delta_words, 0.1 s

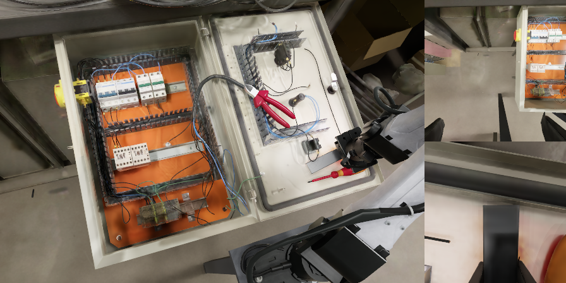R 469 706 303, 20 93 30, 44 18 -88, 29. L -328 231 128, -16 88 45, 96 2 29, 92. Camera 549, 13 91 40, 99 -15 0

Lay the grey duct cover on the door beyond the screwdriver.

R left 2 up 8 near 4 close 12 L right 0 tipaway 0
